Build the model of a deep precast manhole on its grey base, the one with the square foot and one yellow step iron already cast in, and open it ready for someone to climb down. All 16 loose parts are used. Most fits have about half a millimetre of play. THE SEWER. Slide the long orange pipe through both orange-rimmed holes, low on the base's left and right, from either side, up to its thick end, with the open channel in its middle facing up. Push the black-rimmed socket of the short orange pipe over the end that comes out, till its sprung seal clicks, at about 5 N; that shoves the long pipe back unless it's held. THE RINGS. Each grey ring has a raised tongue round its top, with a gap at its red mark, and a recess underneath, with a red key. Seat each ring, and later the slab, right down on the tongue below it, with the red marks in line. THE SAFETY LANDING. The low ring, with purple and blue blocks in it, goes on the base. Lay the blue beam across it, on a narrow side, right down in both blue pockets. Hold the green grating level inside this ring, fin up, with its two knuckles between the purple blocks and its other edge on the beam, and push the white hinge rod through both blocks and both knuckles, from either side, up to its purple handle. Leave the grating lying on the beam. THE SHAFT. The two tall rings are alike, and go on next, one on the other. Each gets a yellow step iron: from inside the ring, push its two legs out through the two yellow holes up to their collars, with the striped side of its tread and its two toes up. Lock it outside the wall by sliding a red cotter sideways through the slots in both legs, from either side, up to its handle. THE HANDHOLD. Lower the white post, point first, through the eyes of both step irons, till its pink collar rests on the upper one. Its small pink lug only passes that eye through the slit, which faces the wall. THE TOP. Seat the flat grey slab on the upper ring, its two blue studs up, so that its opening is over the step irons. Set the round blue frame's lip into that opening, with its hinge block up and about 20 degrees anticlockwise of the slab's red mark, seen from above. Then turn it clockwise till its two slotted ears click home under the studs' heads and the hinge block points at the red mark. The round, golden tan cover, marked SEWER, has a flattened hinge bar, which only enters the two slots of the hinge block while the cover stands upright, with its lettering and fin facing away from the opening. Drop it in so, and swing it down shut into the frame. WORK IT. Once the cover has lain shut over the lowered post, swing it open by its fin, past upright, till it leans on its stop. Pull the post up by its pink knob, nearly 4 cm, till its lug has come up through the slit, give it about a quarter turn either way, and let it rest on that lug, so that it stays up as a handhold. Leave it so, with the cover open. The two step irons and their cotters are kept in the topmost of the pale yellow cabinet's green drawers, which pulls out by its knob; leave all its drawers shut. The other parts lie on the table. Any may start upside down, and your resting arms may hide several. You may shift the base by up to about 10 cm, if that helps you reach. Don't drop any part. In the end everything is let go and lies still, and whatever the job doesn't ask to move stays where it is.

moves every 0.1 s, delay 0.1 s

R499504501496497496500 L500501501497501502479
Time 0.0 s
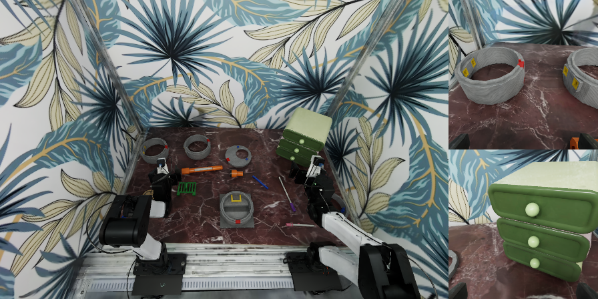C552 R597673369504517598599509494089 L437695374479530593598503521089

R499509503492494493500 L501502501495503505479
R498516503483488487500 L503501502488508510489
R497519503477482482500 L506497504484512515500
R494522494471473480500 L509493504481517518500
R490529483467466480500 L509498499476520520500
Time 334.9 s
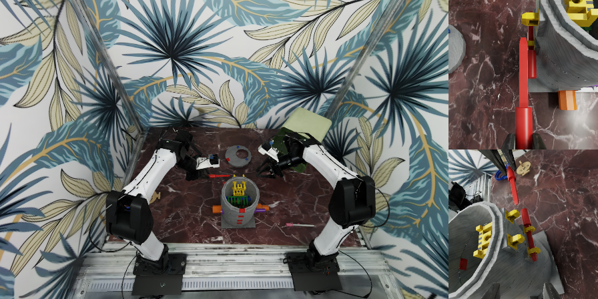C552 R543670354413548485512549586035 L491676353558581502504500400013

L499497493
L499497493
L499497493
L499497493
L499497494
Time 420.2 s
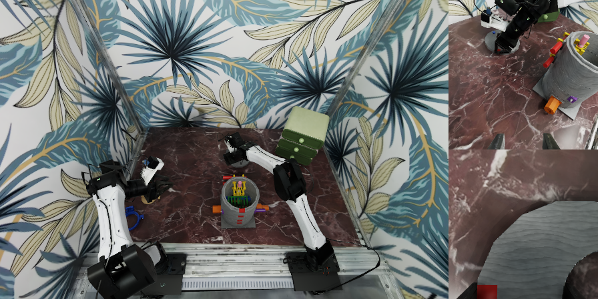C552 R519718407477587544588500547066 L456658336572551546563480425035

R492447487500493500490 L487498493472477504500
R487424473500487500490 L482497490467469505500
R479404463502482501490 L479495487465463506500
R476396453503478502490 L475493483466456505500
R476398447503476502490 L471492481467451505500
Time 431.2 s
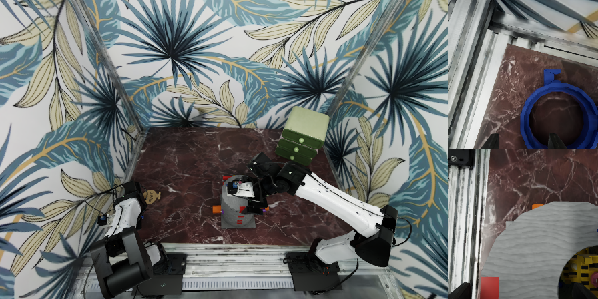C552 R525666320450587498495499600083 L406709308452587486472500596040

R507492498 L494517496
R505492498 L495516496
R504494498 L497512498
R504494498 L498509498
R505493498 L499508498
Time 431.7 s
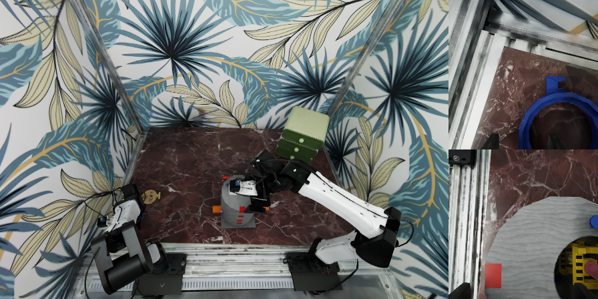C552 R526664320451587498495499600083 L404713308451586487473499596040

R505492499 L500508496
R505491498 L501509495
R505493498 L501509494
R503496497 L502507494
R502498498 L502506494
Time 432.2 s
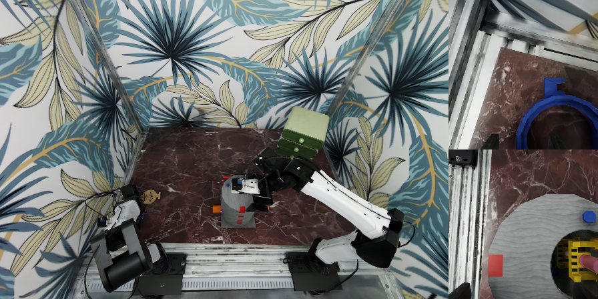C552 R528661320450587498495499600083 L403714308451586487473499596040

R501499498 L502506494
L502506494
L502504496
L501502498
hold
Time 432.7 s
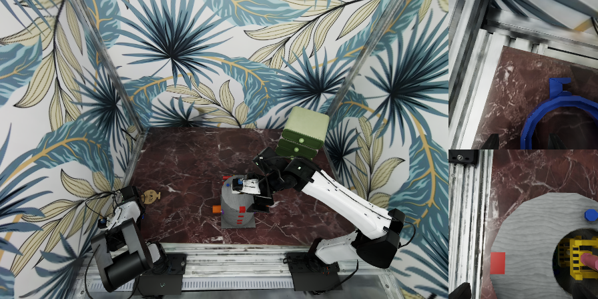C552 R528661320451587498494499600083 L403715307452587487474500596040

hold
hold
hold
hold
L500500500500500499460
L500500500500500499460
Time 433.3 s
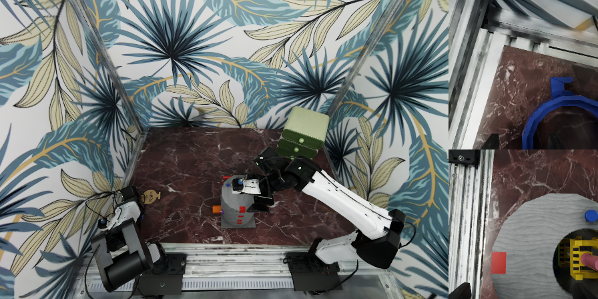C552 R528661320450587498494499600083 L403715307452587487474501596028

L500500500501500499484
hold
hold
hold
hold
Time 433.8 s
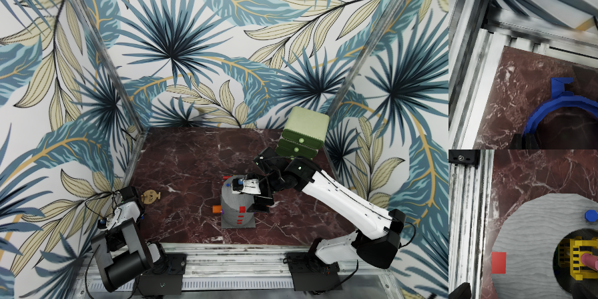C552 R528661320450587498494499600083 L403715307453587487474500596003

hold
hold
hold
hold
hold
hold
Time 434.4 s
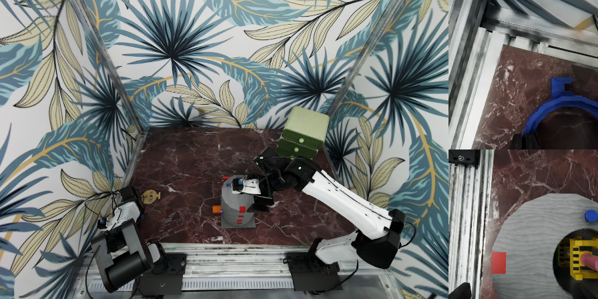C552 R528661320450587498494499600083 L403715307453587488474500596003

R508496506498502501500 L500493502499501500498
R516492512497505502500 L501486505499503500498
R537484523493511505500 L504474516499510499498
R553480527490514508500 L505462527499516498498
R567485526489518513500 L515455545499529496498
R570493518490518517500 L524453554497538493498
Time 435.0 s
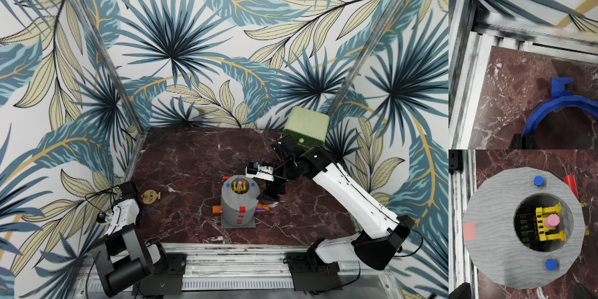C552 R542655332445583503512504599083 L405708312454588493484500599003

R568505507492519522500 L538455557495547492498
R565513502494520525500 L545456556494551492498
R558514497500521527500 L552461549492552493498
R552509497506522527500 L555462544492552494498
R537504495509517523500 L561461537493553495498
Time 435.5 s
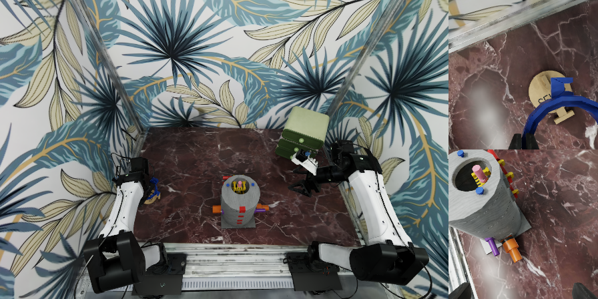C552 R576657339431568526548516586083 L420690336465592517543500590003

R526500497511513519500 L566458533495555495498
R509500498508506513500 L571456526496556496498
R501501498505502510500 L574455521497557497498
R495500498502499507500 L573457511498556498498
R495502498500498505500 L571459504499554498498
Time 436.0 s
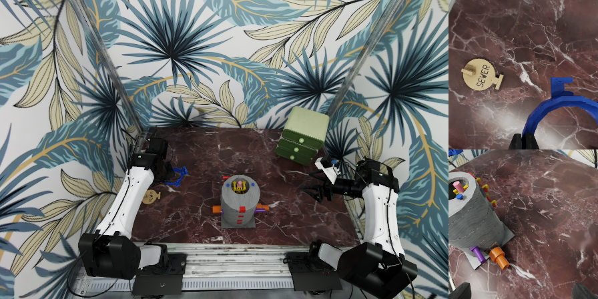C552 R587657338428553545561516578083 L447672349488594533592498539003

R496504498499499504500 L572460497500554498498
R496505498498499504500 L575460494502555498498
R496505498498499504500 L580466495503556498498
R497505498498499503500 L583472496505556498498
R498503499498499502500 L584483500506553498498
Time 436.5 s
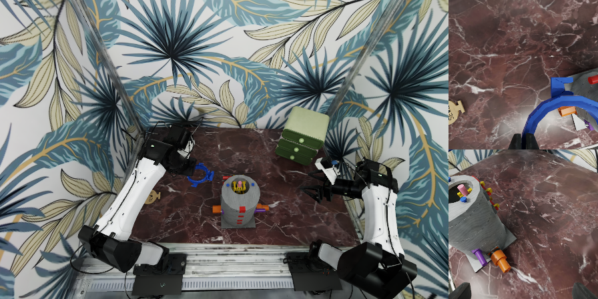C552 R586657338426550545559516579083 L476656348515593535595496470003

R499502499 L585491503506550497498
R499502500 L586497503508548496498
L589498503509546494498
L577501501510538493498
L564503501509531492498
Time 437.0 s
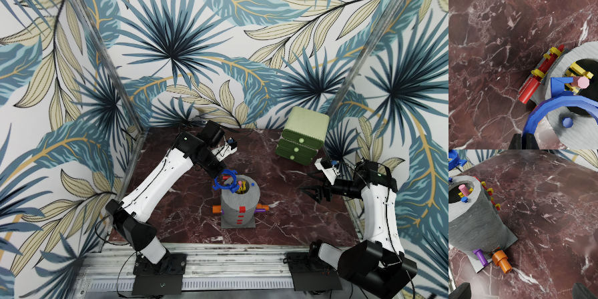C552 R585658338425550544559517579083 L507656347534591522559497419003

L543503502508520492498
L530503503506513493498
L521504503504507495498
L516501503503505496498
L514498503502503496498
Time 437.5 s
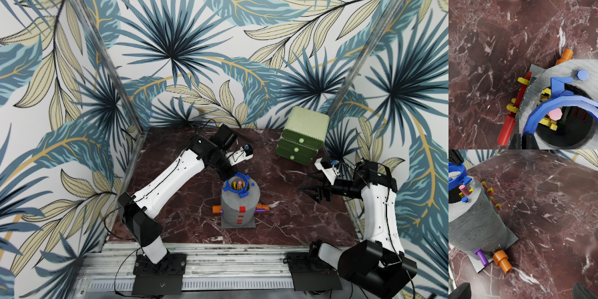C552 R585658338425550544559518579083 L517659347542589518541499409003

L513498503502503496498
L513498502501502496498
L512498502501502496498
L510499502501502497498
L507500502
